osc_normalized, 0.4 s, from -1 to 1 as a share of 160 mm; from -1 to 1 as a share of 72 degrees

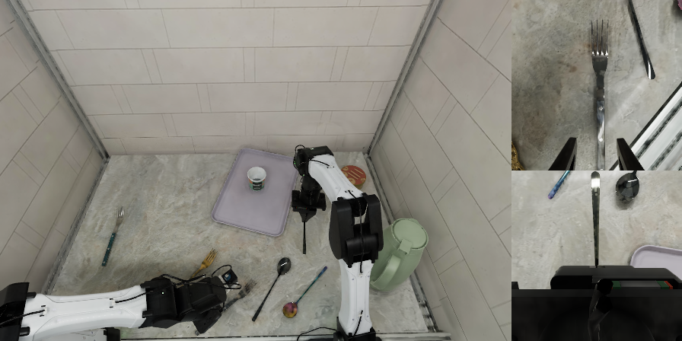R 359 -230 97, -20 4 -98, 13 99 1, 4. L 107 45 71, 25 -32 -91, -79 -61 -1, 36. Camera -110 -64 889, 65 -1 -76, -2 -100 0

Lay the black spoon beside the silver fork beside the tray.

[0.063, 0.001, -0.262, 0.006, 0.002, 0.005, 1.00, 0.015, -0.006, -0.123, 0.003, 0.003, 0.006, 0.21]
